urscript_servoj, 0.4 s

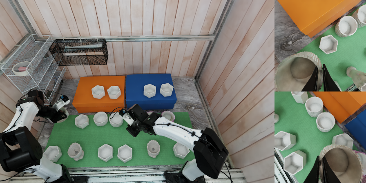R joints 47 86 60 -31 -4 -6, 253 -24 121, 32 44 -84, 79 -61 -1, 10. L joints 23 93 74 -59 23 56, 332 372 132, 31 -28 -91, -60 -80 4, 9. Camera -120 -64 885, 64 -1 -77, -3 -100 -1
servoj([0.8181, 1.5080, 1.0404, -0.5328, -0.0646, -0.0993]) # right
rq_move(228) # right
servoj([0.3963, 1.6207, 1.2900, -1.0358, 0.4050, 0.9808]) # left
rq_move(229) # left

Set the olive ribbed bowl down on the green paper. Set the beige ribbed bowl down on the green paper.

servoj([0.8969, 1.4661, 0.8113, -0.3114, -0.0086, -0.0313]) # right
rq_move(244) # right
servoj([0.4181, 1.6265, 1.0726, -0.7873, 0.4309, 1.0080]) # left
rq_move(245) # left
